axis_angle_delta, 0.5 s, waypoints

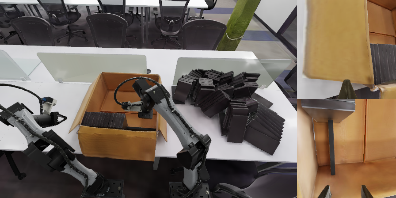R 312 29 271, 25 22 -94, 97 -3 25, 41. L 287 455 231, 57 -38 -73, -3 -90 44, 0. Camera -88 -11 890, 63 2 -78, 4 -100 1

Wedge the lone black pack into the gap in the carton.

right position: 0.0 0.0 0.2; rotation: 0.67 -0.72 -0.18 0.5; gripper: 4.2
left rotation: 0.91 -0.40 -0.14 0.1
